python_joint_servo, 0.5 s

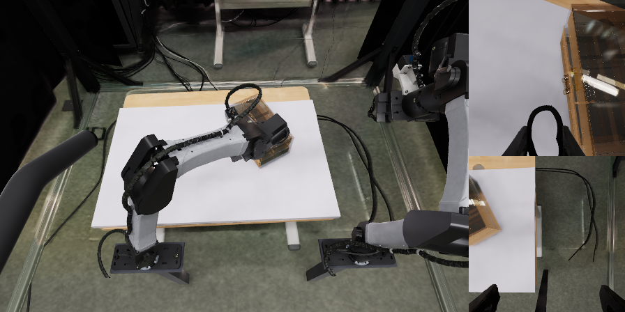R joints -12 77 99 -84 -7 -11, 275 -349 318, 47 2 -88, 1 -100 -2, 93. L joints -56 112 90 -57 -38 -77, 316 32 137, 59 22 -77, 41 -91 5, 34. Camera -148 36 842, 51 1 -86, -2 -100 -2
right.servo_j([-0.216, 1.347, 1.720, -1.469, -0.123, -0.187])
right.gripper.move(0.093)
left.servo_j([-0.970, 1.947, 1.571, -0.998, -0.661, -1.341])
left.gripper.move(0.034)

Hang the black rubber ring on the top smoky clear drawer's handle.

left.servo_j([-0.960, 1.888, 1.537, -0.906, -0.681, -1.322])
left.gripper.move(0.033)
